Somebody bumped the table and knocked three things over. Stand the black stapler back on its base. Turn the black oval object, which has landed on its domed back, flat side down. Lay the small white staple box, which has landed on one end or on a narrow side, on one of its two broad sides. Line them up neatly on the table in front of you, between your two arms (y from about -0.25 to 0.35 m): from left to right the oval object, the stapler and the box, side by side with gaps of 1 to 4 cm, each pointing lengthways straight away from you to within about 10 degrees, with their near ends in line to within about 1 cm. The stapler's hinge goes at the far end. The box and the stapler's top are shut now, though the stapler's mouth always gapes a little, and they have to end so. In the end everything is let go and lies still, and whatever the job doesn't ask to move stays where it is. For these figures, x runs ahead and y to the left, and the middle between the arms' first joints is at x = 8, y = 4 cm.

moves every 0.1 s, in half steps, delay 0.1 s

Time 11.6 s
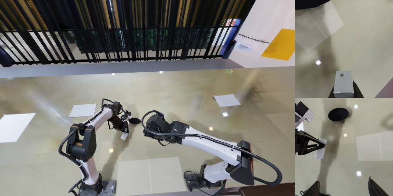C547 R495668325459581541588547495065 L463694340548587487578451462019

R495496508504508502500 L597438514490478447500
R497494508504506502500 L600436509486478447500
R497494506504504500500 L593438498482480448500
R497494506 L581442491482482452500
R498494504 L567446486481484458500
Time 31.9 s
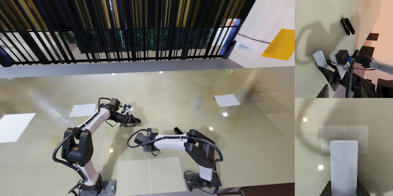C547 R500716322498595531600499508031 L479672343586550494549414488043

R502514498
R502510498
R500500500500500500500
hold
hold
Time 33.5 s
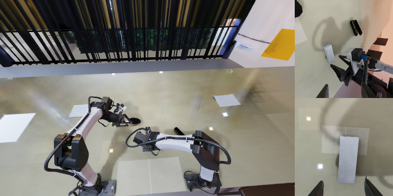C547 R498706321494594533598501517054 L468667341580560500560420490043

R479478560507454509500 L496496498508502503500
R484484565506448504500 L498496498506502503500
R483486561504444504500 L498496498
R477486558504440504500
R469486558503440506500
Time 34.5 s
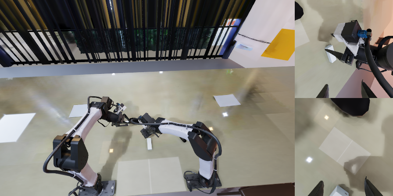C547 R491705347469591528570502571054 L468667341579561501561421487043

R455472562507436517500
R455470562507438517500
R459472555507440515500
R462474547507446515500
R467474537505452514500
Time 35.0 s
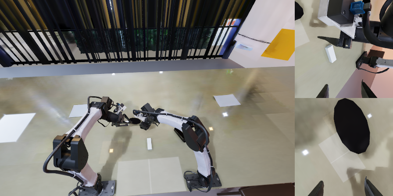C547 R486704360457588519543502590054 L468667341579561501561421487043

R474476524503466514500
R476474520503472514500
R480476520501476512500
R480476522501478512500
R482478523501480512500
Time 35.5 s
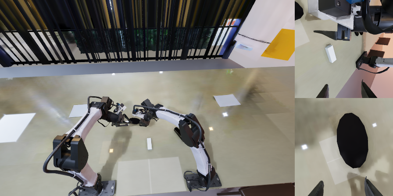C547 R483703364453587513527501596054 L468667341579561501561421487043

R484478521501482512500
R484478521501482512500
R484478521499484512500
R487478517499488512500
R489480511499492512500
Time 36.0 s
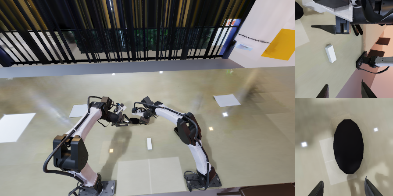C547 R482703367450586509518500598054 L468667341579561501561421487043

R492480505497494510500
R492480505497496510500
R491480507497496510500
R491480507497498510500
R494484505497498508500
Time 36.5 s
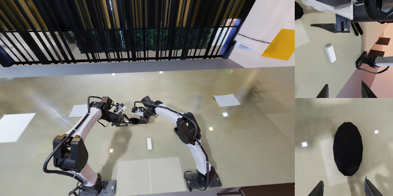C547 R481701368448585508516500599054 L468667341579561501561421487043

R496490502
R498496498
hold
hold
hold
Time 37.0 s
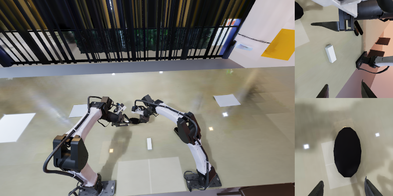C547 R481700368446584507515502599054 L468667341579561501561421487043

hold
R497514506500500500538
R495524512500500500538
R485538513500500500518
R475540514
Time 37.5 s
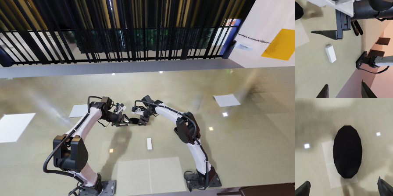C547 R480704369447584506515503599092 L468667341579561501561421487043

R471534510
R477518506
R480510504
R476506504
R474508504
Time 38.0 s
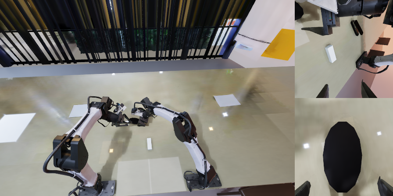C547 R478710371447584506515503599092 L468667341579561501561421487043

R476512500
R476514498
R476510498
R476510498
R478506498
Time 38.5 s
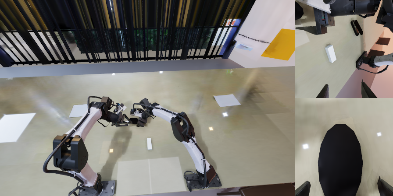C547 R476713371446584506515503599092 L468667341579561501561421487043

R482502498
R486498499
R486496499
R486496499
R490496499
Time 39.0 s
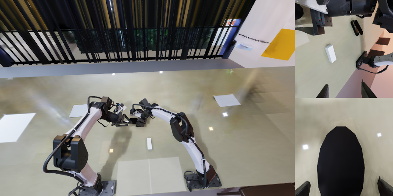C547 R475714371446584506515503599092 L468667341579561501561421487043

R494498501
hold
hold
hold
hold
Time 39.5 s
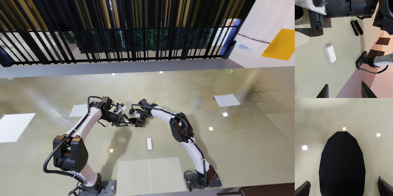C547 R474713371446584507516502599092 L468667341579561501561421487043

hold
hold
hold
R500498500500500500493 L500500500500500500540
R500498500500500500493 L500500500500500500540
R500500500500500500486 L500500500500500500528
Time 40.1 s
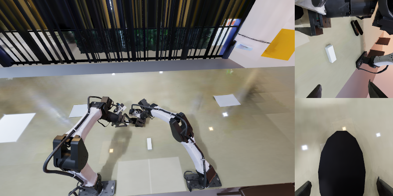C547 R474713371446584507516502599085 L468667341579561501561421487082

R500500498500500500486 L500500500500500500509
R502500498500500500486 L500500500500500500505
R502500498500500500486
R502500498500500498486
R502502498500500498486
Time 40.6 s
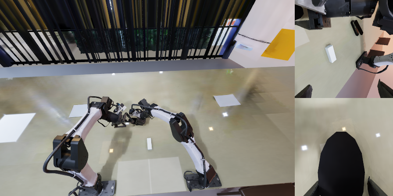C547 R474713371446584507516502599057 L468667341579561501561421487091

R502500498500500500486
R502500498500500500486
R502500498500500500486
R502502498500500498493
R502502498500500498493
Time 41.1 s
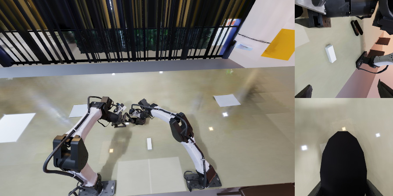C547 R474713372446584507516501599055 L468667341579561501561421487091

R502502498500500500493
hold
hold
R502502496
R502502496
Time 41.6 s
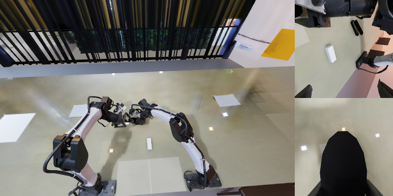C547 R474713372446584508516501599055 L468667341579561501561421487091

R502500496
R502502496
R502500496
R502500496 L500484500
L500466500
R506488499 L502436504504500496500
R510476501498500498490 L501416508508498495500
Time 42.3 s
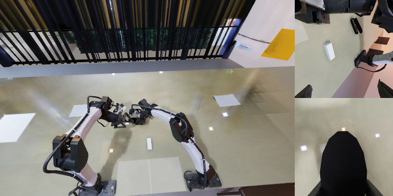C547 R474713372446584508516501599055 L468663340579561500561421489091

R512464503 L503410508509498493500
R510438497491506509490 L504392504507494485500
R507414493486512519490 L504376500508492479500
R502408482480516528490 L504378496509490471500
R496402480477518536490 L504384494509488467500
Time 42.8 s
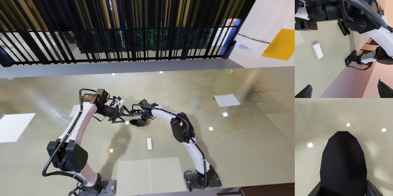C547 R477711365448585500519512597054 L468643340584554505554417488091

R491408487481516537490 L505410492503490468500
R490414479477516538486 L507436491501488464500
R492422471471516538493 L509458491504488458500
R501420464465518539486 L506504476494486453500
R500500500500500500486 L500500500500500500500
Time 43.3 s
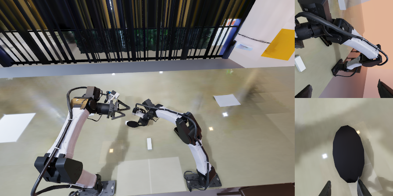C547 R477703359434575494527531591030 L469630339593531519535410475091

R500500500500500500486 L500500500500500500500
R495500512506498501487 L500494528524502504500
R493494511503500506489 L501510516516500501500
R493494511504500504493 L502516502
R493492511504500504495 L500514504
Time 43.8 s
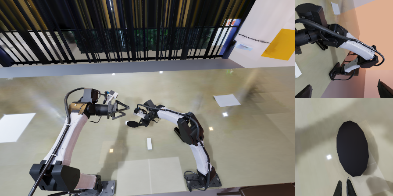C547 R479704358435576494529532590001 L469629339593530519535410475091

R493490511504500504500 L502512504
R493490511504500504500 L502512504
R493490511 L500512504
R493492509 L500510504
R493492509 L500506504
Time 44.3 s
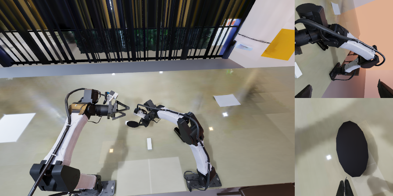C547 R479704358435576494529531591000 L469629339593531519535409475091

R495492508 L500506504
R495494508 L500504504
R496498504 L500504502
L500504502
hold
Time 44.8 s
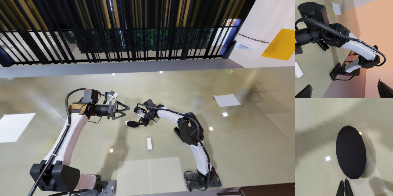C547 R478702359434575496528530591000 L469630339593531519535410475091

R500504498
hold
hold
hold
R494502503508494497540
R489504509515490493540
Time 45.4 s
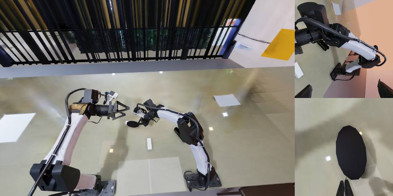C547 R478703360434575495528531591017 L469630339593531519535410475091

R487504513523486490540
R487508511527484484540
R485510509530482482540
R487510513532482483523
R489512515532482483508
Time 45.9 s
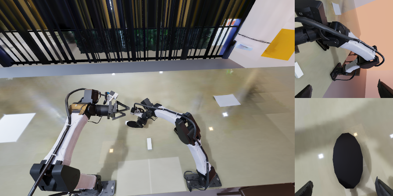C547 R474703362438578500520517597090 L469630339593531519535410475091

R490512517532484481500
R493516511523488484500
R493522507515492487500
R494530503509496491500
R492532503507498493500
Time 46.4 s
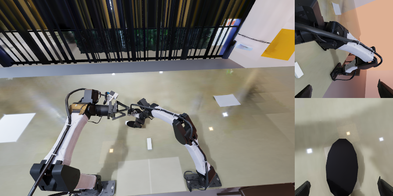C547 R471705364442581504514505599092 L469630339593531519535410475091

R490530501504500494500
R492518501504500494500
R492512503504500496500
R492510503506500497500
R490516503504500496500
